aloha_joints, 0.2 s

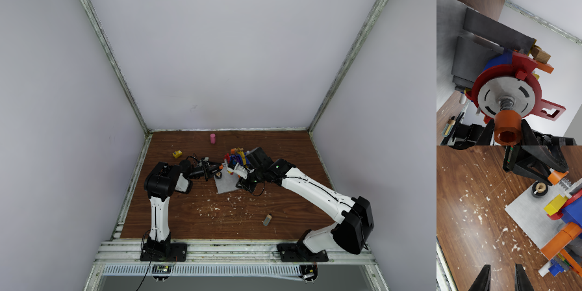R joints 41 84 73 -48 -14 -16, 245 -33 188, 20 50 -84, 88 -47 -7, 26. L joints -14 123 45 80 61 -114, 381 59 115, 26 -97 1, 37 11 92, 27. Camera -130 49 910, 64 2 -77, 0 -100 -2
[-0.238, 2.155, 0.780, 1.388, 1.059, -1.983, 0.28, 0.712, 1.467, 1.269, -0.835, -0.244, -0.276, 0.28]

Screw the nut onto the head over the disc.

[-0.249, 2.162, 0.794, 1.377, 1.045, -1.974, 0.15, 0.712, 1.467, 1.269, -0.835, -0.244, -0.276, 0.28]
